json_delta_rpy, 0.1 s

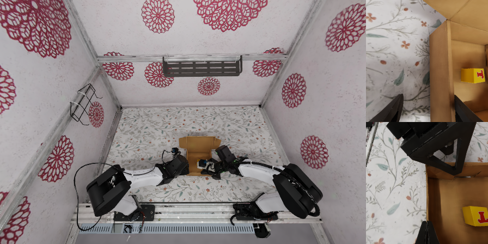R 187 -55 52, 2 72 -69, 100 -4 -1, 2. L 233 59 39, 54 -32 -78, -5 -94 35, 63. Camera -126 41 891, 63 1 -78, -1 -100 -2

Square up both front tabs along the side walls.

{"right": {"grip": 0.00}, "left": {"grip": 0.70}}
